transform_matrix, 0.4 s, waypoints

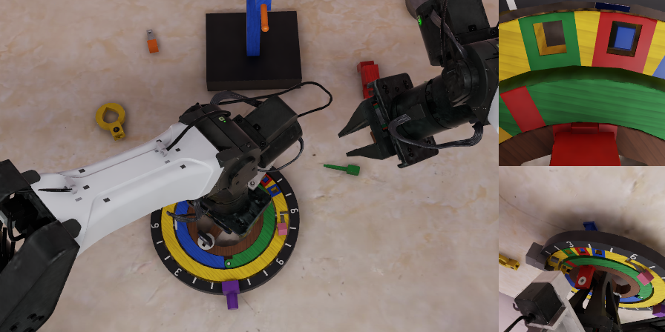R 309 -132 170, 5 57 -82, -89 -35 -30, 24. L 255 28 45, 3 -1 -100, -60 -80 -1, 12. Camera -6 -1 845, 39 0 -92, 0 -100 0
right matrix: 0.459 -0.887 0.053 0.309 -0.743 -0.350 0.570 -0.132 -0.487 -0.301 -0.820 0.170; gripper: 0.024
left matrix: 0.802 -0.596 0.029 0.255 -0.597 -0.803 -0.005 0.028 0.026 -0.013 -1.000 0.045; gripper: 0.012

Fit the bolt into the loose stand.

left matrix: 0.806 -0.591 0.027 0.255 -0.591 -0.806 -0.006 0.027 0.025 -0.012 -1.000 0.034; gripper: 0.000
